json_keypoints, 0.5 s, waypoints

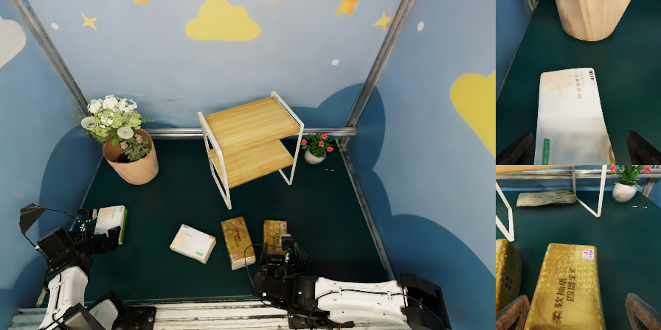R 183 -193 100, 92 -4 -38, -4 -100 1, 91. L 256 408 85, 81 1 -58, 2 -100 1, 92. Camera -96 -52 893, 62 -4 -79, -3 -100 3
{"right": {"points": [72.1, -188.3, 145.5, 185.2, -137.5, 99.4, 180.7, -248.8, 100.3]}, "left": {"points": [158.4, 406.5, 154.3, 257.4, 351.9, 85.3, 254.9, 463.7, 84.0]}}

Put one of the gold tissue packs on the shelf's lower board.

{"right": {"points": [57.5, -181.9, 147.9, 175.3, -133.6, 111.9, 168.3, -244.8, 112.3]}, "left": {"points": [156.8, 405.5, 155.3, 255.5, 349.4, 87.2, 254.9, 461.2, 85.9]}}
